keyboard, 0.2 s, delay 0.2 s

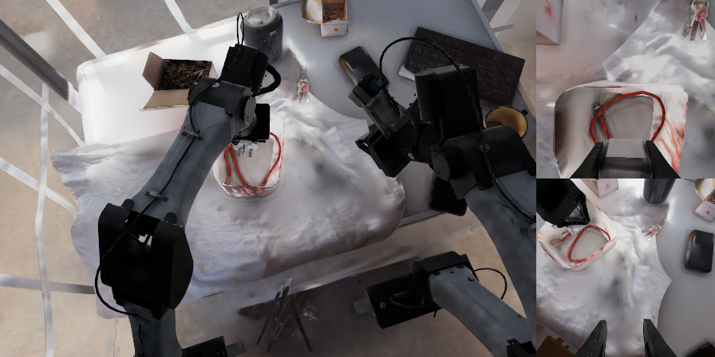R 126 647 292, -45 78 44, 71 2 70, 34. L -93 753 365, 0 96 29, 100 1 -4, 39. Camera 859, -6 94 32, 100 7 0

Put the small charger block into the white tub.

R> x1 L> d3 f18 e1 x39
